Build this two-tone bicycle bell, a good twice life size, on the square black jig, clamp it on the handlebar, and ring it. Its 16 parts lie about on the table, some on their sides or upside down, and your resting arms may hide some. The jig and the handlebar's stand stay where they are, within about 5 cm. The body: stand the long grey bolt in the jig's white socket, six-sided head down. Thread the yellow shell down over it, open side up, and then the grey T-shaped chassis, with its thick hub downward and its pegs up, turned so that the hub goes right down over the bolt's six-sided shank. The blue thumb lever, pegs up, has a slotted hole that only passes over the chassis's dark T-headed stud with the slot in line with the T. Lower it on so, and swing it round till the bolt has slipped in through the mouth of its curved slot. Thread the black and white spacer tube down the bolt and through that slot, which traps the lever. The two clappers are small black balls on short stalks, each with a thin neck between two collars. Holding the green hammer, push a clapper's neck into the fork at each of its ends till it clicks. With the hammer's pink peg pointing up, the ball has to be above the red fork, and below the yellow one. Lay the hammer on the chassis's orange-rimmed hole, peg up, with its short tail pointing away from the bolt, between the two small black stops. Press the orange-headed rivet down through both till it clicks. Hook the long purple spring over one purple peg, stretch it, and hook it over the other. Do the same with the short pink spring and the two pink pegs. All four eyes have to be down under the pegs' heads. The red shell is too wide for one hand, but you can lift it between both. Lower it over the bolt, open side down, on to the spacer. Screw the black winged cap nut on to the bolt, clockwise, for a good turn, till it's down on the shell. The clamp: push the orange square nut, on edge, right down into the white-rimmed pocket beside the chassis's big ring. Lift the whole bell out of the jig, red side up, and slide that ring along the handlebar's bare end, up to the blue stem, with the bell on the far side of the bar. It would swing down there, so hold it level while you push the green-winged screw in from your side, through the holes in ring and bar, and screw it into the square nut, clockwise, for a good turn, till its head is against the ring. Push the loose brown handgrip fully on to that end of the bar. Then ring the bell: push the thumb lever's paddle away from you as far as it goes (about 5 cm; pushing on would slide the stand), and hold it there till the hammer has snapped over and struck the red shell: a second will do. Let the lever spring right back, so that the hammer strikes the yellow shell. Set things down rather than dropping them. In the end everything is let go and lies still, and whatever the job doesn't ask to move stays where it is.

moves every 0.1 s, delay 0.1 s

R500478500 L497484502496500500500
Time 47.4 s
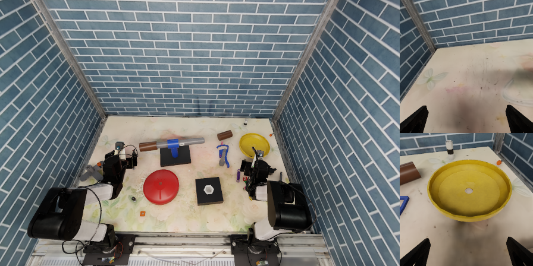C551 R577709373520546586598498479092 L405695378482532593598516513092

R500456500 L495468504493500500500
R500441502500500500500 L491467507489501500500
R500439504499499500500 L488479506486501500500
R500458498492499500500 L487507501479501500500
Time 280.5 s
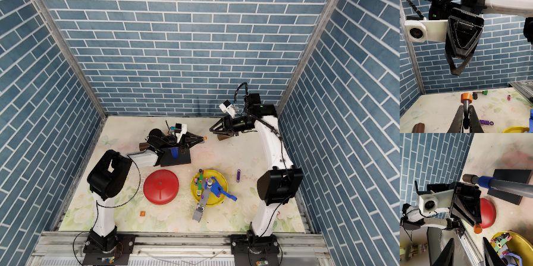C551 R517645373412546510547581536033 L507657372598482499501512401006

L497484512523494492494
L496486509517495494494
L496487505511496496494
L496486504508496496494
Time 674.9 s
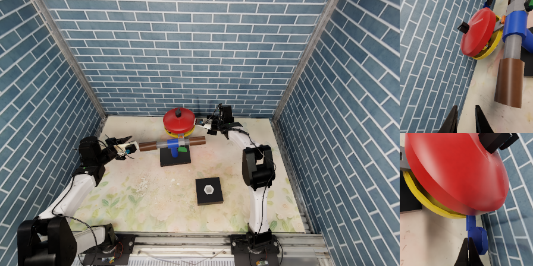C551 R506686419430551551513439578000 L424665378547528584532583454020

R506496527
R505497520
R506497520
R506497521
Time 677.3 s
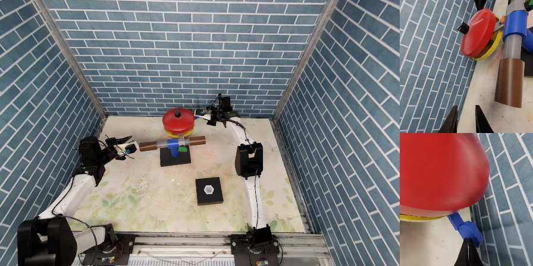C551 R505686434428551548511441580000 L424665378547528584532583454020

R503495505503502500500
R503496505
R503495505
R502496505
R503496504
R502496504
R506483493
R509469482
R515466471502502500515
R515461466502500500515
R512462467503499501511
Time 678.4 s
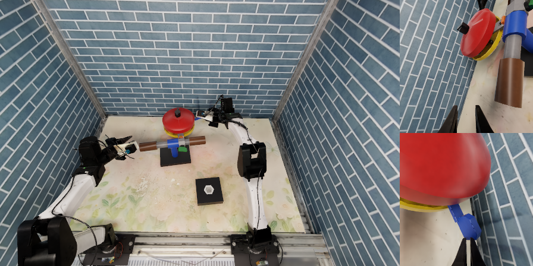C551 R509685431431552550513441580009 L424665378547528584532583454020

R507470474503498501500
R504481473500497501523
R503489474497496501523
R503491473496496500512
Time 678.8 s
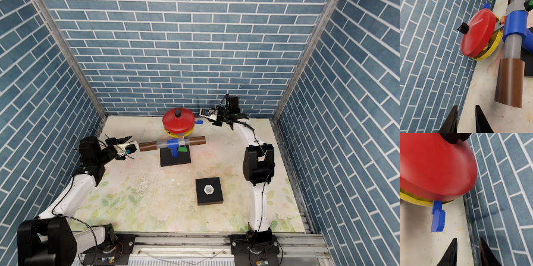C551 R513677427432549554515436576031 L424665378547528584532583454020

R502488475497495501500
R502484473497495501523
R502481472497495501523
R499485473496494501512
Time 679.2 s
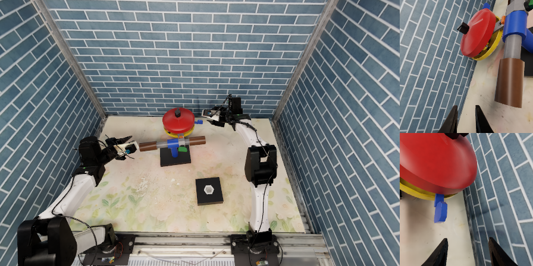C551 R516676426433549556516436575059 L424665378547528584531583454020

R496490474495494501500
R493496474494494501500
R492497474494494502500
R492497474494494502500
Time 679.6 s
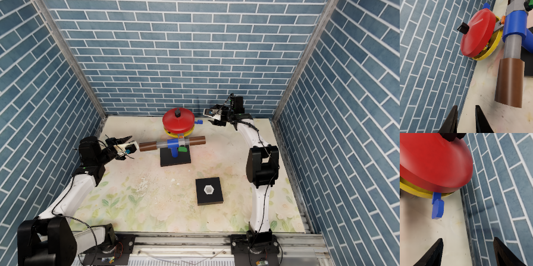C551 R517675426433549556516435574060 L424665378547528584531583454020

R492495475494494502500
R492491476495494502500
R493491479496494502500
R495496484496496501500
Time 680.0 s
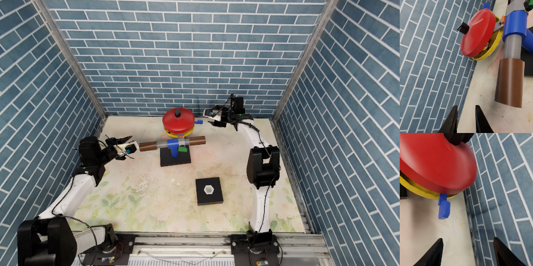C551 R517673423432549554515436576060 L424665378547528584531583454020

R497504490496497500500
R498510495496499500500
R500510499
R500506501
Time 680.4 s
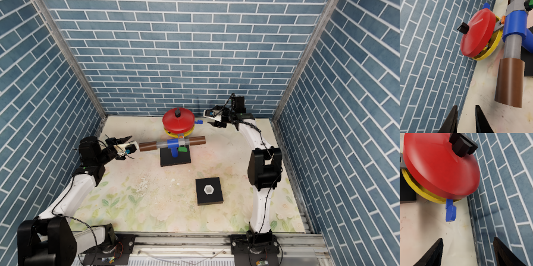C551 R516672420429549551513438578060 L424665378547528584531583454020

R500503502
R500502503
R500502503
R500502503
R500502503
R500502503
R500502502
R500502502
R500502502
R500502502
R500502502
